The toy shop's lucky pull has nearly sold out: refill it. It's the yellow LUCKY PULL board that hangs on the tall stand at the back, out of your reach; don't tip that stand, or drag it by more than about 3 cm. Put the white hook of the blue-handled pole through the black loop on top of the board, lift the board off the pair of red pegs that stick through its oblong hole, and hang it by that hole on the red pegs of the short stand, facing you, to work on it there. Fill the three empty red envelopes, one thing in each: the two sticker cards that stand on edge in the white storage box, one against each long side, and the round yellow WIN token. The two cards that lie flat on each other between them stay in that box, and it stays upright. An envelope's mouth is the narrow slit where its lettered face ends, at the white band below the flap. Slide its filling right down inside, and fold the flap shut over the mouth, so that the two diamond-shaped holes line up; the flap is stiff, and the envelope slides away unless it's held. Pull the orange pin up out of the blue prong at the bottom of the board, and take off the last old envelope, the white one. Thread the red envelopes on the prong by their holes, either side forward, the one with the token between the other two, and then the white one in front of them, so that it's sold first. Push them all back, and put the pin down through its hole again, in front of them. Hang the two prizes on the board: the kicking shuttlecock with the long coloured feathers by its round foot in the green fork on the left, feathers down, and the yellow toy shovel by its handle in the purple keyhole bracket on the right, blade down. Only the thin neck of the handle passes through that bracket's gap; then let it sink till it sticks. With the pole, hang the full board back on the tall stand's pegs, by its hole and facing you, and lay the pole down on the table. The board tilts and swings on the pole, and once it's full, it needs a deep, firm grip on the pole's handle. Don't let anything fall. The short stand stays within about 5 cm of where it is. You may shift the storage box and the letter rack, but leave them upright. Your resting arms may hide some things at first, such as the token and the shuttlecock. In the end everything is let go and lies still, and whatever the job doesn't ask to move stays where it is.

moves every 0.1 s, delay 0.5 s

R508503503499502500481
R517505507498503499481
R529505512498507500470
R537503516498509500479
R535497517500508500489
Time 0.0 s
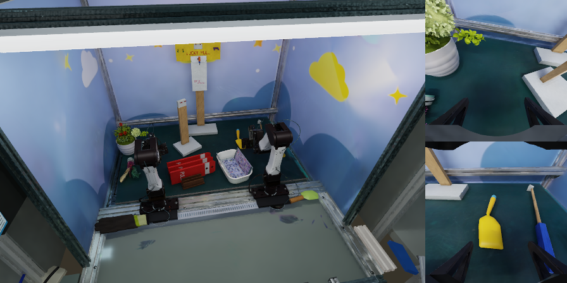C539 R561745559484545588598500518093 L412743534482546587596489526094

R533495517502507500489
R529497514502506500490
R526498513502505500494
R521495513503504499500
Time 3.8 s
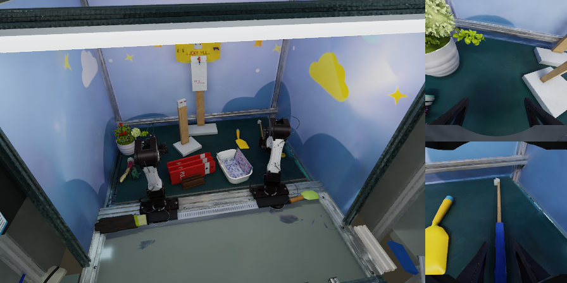C539 R589755569505547588600500495045 L412743534482546587596489526094

R499505502
R499506502500500500500
R499506502
R499504501
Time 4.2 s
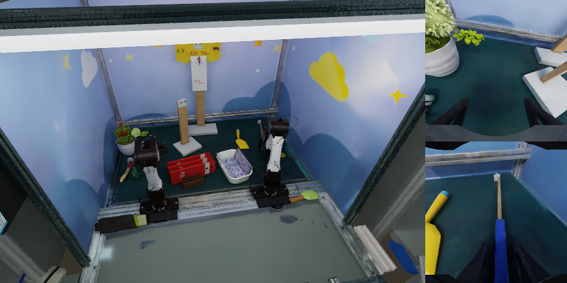C539 R589759570504547588600500495045 L412743534482546587596489526094

hold
hold
hold
hold
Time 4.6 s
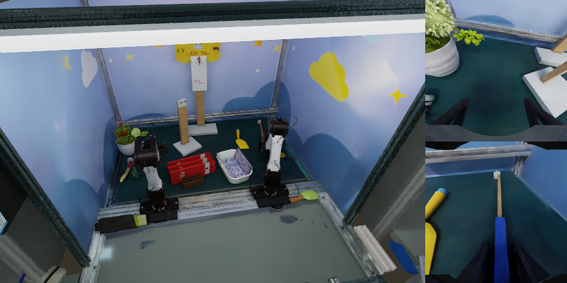C539 R590762570504547588600500495045 L412743534482546587596489526094

R499501500499500500460
R499501500499500500460
R499501500499500500477
R500501500499500500483
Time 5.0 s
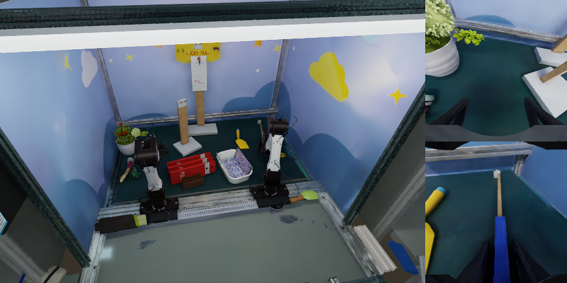C539 R590762570505547588600500495045 L412743534482546587596489526094

R500501500499500500483
R500501499499500500483
hold
hold
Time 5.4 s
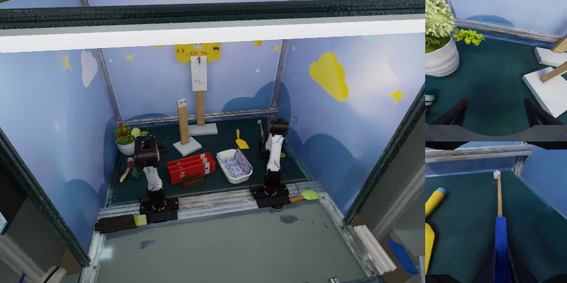C539 R590762570504547588600500495018 L412743534482546587596489526094

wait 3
R500490499
R500480499
R500464499
R500451500
R492443499503499504490
R484444496503498507490
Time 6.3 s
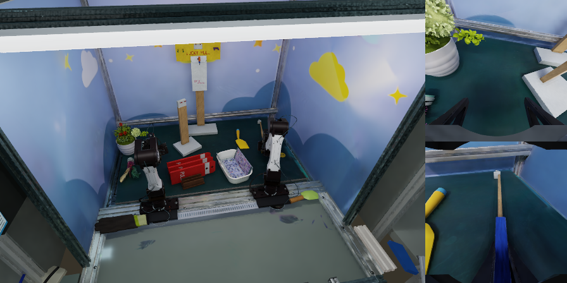C539 R590762570504547588600500495018 L412743534482546587596489526094

R470449488502496514490
R457451484501493520490
R451449482502492524490
R450446482503492526490
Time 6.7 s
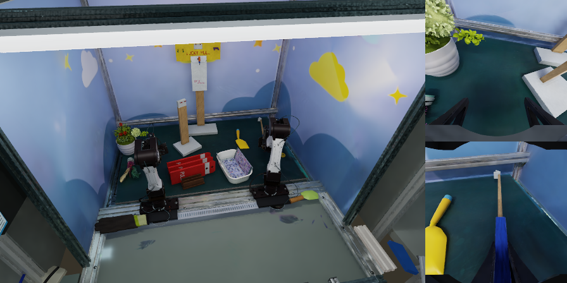C539 R589752570504548588600501495018 L412743534482546587596489526094

R450444482504492527490
R450444482504493527490
R451442482504493528490
R452440483504493528490
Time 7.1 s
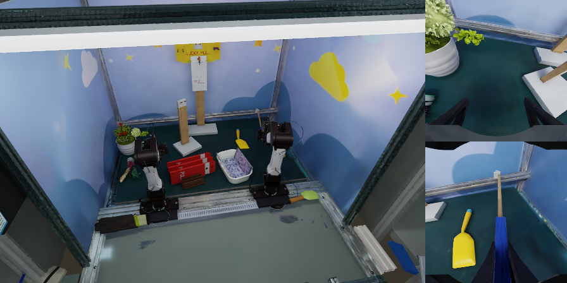C539 R581734567496544590599511499018 L412743534482546587596489526094

R453438483505493528490
R453437482505494528490
R453436482506494528490
R455434482506495528490
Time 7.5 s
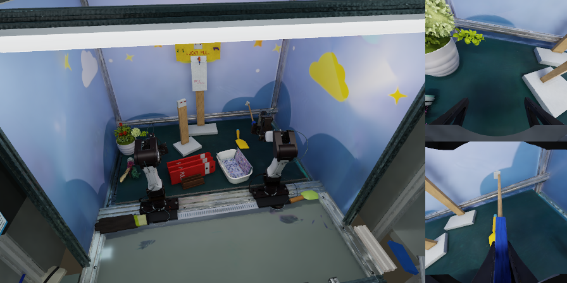C539 R566718561479538590594534508018 L412743534482546587596489526094

R458432483507496527490
R460430483507496527490
R461429483508496528490
R462427484509497529490
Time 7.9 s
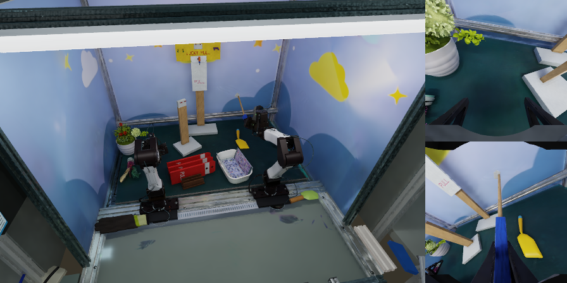C539 R549702555462528588581555518018 L412743534482546587596489526094

R461425484509497529490
R461424486510497529490
R462423486510497530490
R463423486510497530490
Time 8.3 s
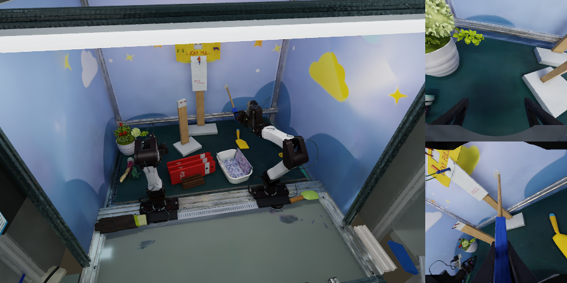C539 R533686549449515585565572526018 L412743534482546587596489526094

R464423485510497530490
R465422484510496530490
R466423483510496530490
R467424483509495530490
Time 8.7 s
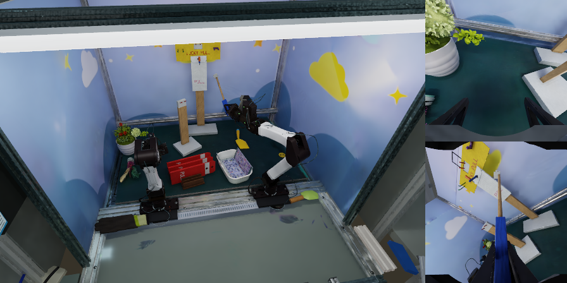C539 R517670543441499581545583533018 L412743534482546587596489526094

R471432488509495528490
R476439494508496525490
R488458510506498519490
R496473520505499514490
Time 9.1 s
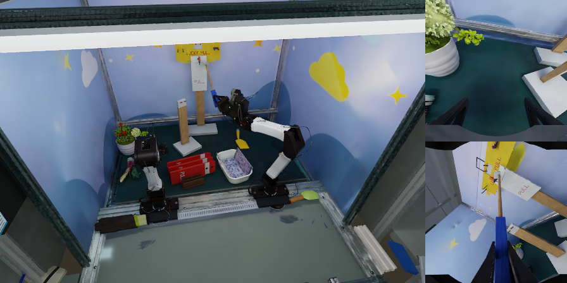C539 R503655539438484577526588540018 L412743534482546587596489526094

R502483517504499510490
R503486517504499508490
R501486514504498507490
R501484513505497507490
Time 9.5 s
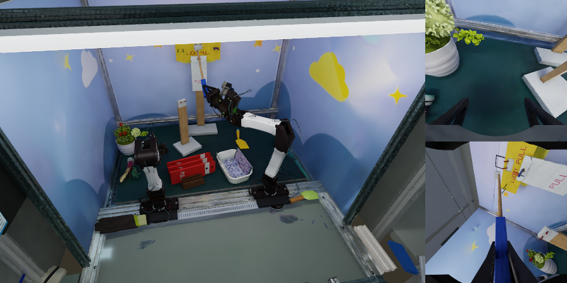C539 R488637537439465571503589546018 L412743534482546587596489526094

R501485511504497506490
R501486508504497505490
R501485505504497505490
R501486505504498505490
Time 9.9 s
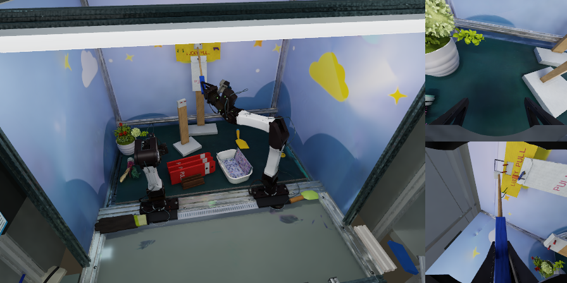C539 R487636544442462572499589546018 L412743534482546587596489526094

R501488506504498505490
R500489506504498505490
R501489506504498505490
R502486503505498505490
